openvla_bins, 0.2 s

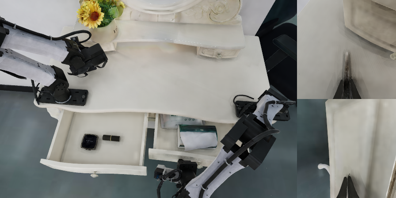R 127 246 808, -9 -29 95, 6 -96 -29, 0. L -291 -154 932, -23 -18 96, 94 -29 17, 9. Camera 908, -1 -48 -88

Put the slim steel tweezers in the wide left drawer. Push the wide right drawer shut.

129 109 139 142 138 131 0 130 127 121 128 128 128 0
